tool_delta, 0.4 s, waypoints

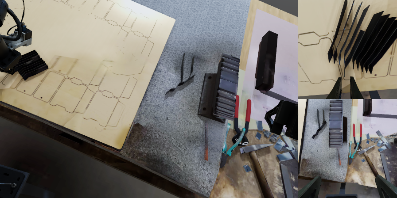R 405 414 176, 13 88 47, 97 0 -26, 92. L -305 668 390, 0 100 2, 88 1 -47, 16. Camera 726, 18 88 44, 98 -20 0

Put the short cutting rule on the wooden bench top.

R500500500 L500498513500496501501
